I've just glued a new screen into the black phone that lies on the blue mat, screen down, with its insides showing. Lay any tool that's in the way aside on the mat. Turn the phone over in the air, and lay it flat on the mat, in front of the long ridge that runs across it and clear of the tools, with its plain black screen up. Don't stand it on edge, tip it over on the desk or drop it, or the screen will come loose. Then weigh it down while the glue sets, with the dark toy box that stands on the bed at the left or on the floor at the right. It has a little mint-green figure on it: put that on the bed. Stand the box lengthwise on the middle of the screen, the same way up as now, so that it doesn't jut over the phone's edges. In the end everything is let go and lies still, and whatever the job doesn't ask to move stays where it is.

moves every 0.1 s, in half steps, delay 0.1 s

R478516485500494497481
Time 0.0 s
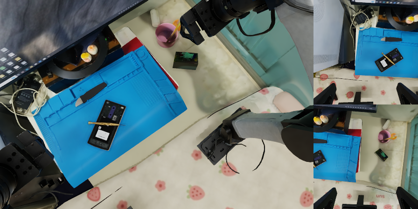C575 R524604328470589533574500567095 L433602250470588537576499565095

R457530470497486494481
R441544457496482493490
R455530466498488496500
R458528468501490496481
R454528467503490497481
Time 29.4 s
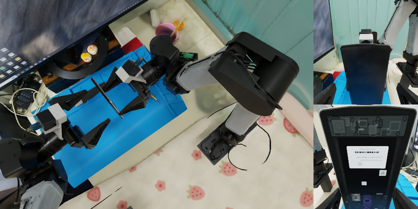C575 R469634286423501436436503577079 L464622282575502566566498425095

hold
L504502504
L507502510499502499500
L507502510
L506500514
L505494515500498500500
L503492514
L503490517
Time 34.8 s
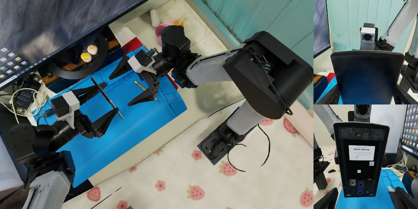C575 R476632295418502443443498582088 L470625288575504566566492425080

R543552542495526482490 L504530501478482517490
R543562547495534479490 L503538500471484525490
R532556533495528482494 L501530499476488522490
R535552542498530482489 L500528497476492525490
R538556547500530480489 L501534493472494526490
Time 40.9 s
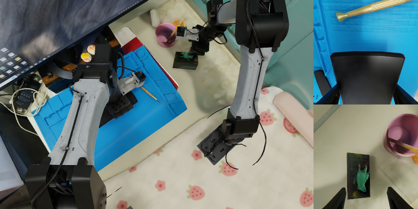C575 R537703370459591508510495599066 L467668296498600504559504420080

R501518476489498500500 L504506482492502500490
R500516477489500500500 L503504486494502500490
R500512480490500502500 L501504487
R500506489493500502500 L503504489
R498502493 L501502490
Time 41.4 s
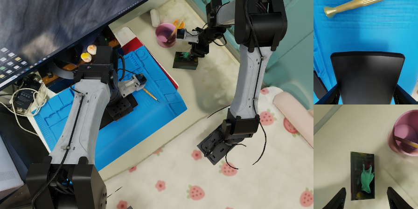C575 R537705368460591505509499600066 L467669294498600501558502419080

R498500496 L501500493
R497500497 L501500493
L501500493
L501500493
L501500493
L501506496
L501512496496500499490
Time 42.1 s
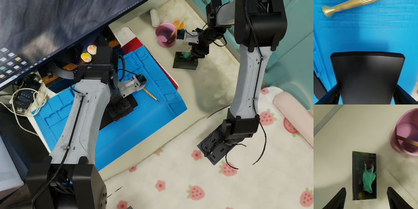C575 R537705367460591504509500600066 L467669294498600501558502419079

L501514496
L503518497
L501518499
L501520499
L501520501
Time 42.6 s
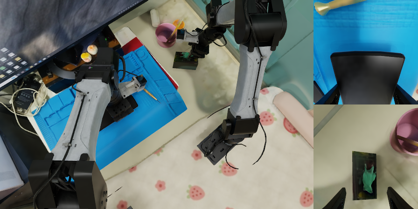C575 R537705367460591503509500600066 L467671294498600499558500419079

L501522501
L502520504
L501520501
L502520504
L501520501
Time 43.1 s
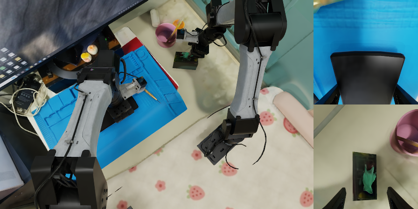C575 R537705367459591503509501600066 L467674293498600499558500419079

L502522504
L501522501
L503526500
L500500500
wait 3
R497518506500508500500 L500502503500500500516
R492536511500516500500 L500502503500500500516
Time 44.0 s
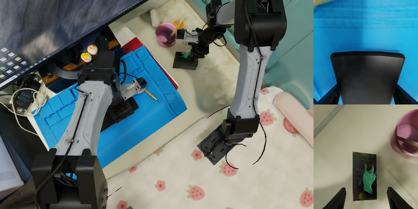C575 R537705367459591503509501600066 L467675293498600499558500419081

R492550514501518499500 L500472503500500500513
R493552516501516499500 L499442501
R495534514504512498500 L499442501
R495526511504508498500 L490432482503498497500
R496522513507504498500 L479426461503496497500
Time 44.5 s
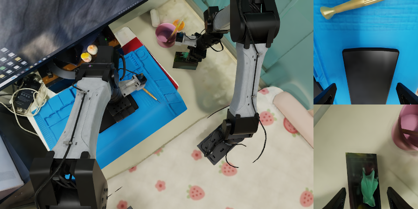C575 R536714368459591505517503599066 L467670295498600499558500419094

R496520507 L481426459504496496500
R497516503 L471422453507492493500
R497508503 L463432443508490491500
R497504503 L458440429505490489500
R497504500 L458436429510488487500
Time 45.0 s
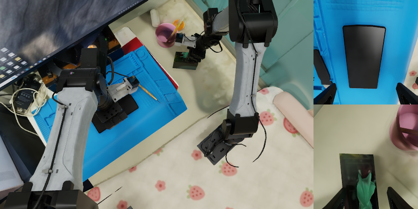C575 R536716369459591507518501598066 L462659287500600502561502421094

R497504500 L459434433514488486500
R497504500 L462438433515488484500
R496504499 L466440434517486483500
R497504500 L469440434517486480500
R497504500 L472442437518484478500
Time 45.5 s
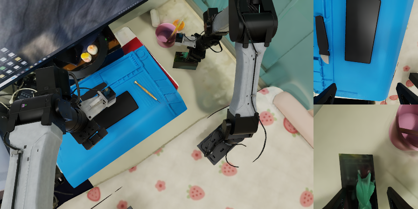C575 R536716369459591507518500598066 L452649274506599510569503428094

R497504500 L473442435519484477500
R497504500 L476444438519484477500
R497502500 L482450444518486478500
R499504499 L496462460514492483500
R500504497 L502470466512494484500
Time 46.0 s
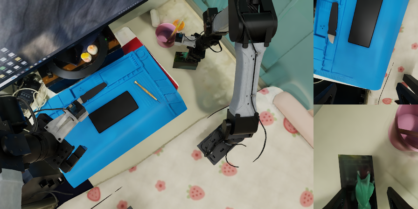C575 R536716369459591507518500598066 L443639262514596523578504438094

R501504496 L504474470512494484500
R501504496 L498472470511492486500
R501504496 L499472475512494487500
R503504494 L505474480511496488500
R503504494 L505476483510498490500
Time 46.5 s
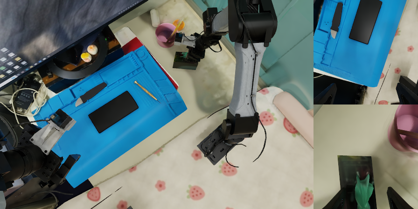C575 R536716370459591508518500598066 L440635257518594528582502442094

R501504496 L505478483510496490500
R503504494 L502478483508496491500
R503504494 L502478483508496491500
R503504494 L507480487508498491500
R501504496 L508482491508498494500
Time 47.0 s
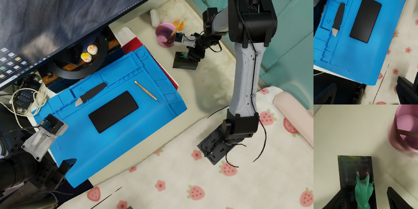C575 R536716370459591508518500598066 L439634255521593531583500444094

R501504496 L510482496507500496500
R501504496 L508484497507500496500
R503504494 L508486497507500496500
R503504494 L507486498506500497500
R503504494 L507486498506498497500
